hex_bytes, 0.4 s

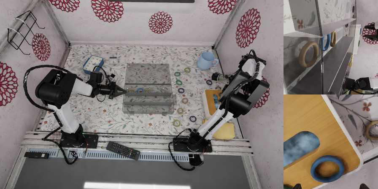R 484 734 440, 1 100 -1, 58 1 81, 60. L -107 777 472, 94 32 7, 32 -95 2, 0. Camera 831, 0 86 50, 100 0 0

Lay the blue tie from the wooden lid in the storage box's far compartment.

8068007F77F580080C5888097FE7FC800800800FFF
